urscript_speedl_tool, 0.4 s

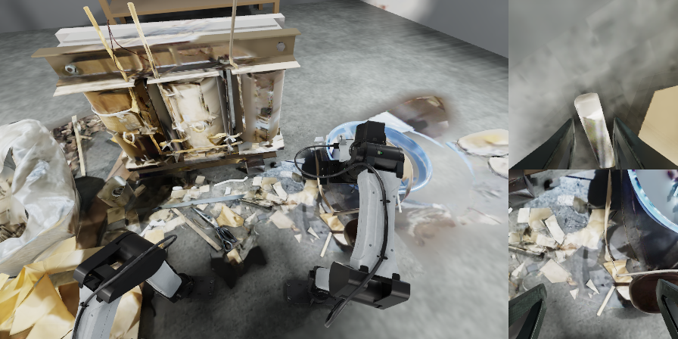R 257 520 395, 0 87 49, 100 0 -1, 98. L -344 812 -58, 1 100 2, -98 1 18, 35. Camera 829, -1 78 63, 100 1 0

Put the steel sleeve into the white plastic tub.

speedl(in_tool([0.000, 0.000, 0.000, 0.00, 0.00, 0.00]), a=5) # right
rq_move(0) # right
speedl(in_tool([-0.004, -0.001, 0.000, 0.00, 0.00, 0.00]), a=5) # left
rq_move(166) # left
